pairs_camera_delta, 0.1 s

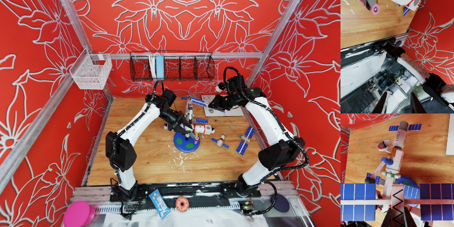R 234 -43 786, -50 16 85, 86 21 47, 16. L 90 81 688, 79 57 21, 61 -73 -29, 31. Camera 863, 1 -64 -77

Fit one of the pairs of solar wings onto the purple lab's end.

R: position x=-21 y=+14 z=-29 rotation rx=+0.2 ry=-6.9 rz=-2.1 grip=-16 | L: position x=-3 y=+8 z=-25 rotation rx=-7.7 ry=+5.3 rz=-3.2 grip=+1
